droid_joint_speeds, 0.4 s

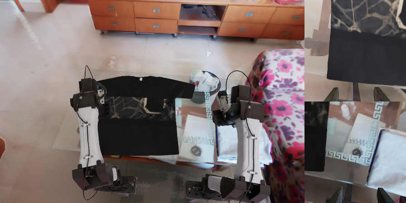R joints -6 76 91 -85 -5 -15, 263 -245 271, 36 5 -93, 17 -99 1, 47. L joints 17 77 90 -84 5 5, 259 291 262, 34 1 -94, 17 -98 5, 47. Camera -135 38 975, 56 4 -83, 7 -100 0

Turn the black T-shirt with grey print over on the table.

[0.62, -0.12, -0.57, 0.17, 0.13, -0.48, 0.57, 0.35, -0.12, -0.56, 0.16, -0.02, -0.61, 0.57]
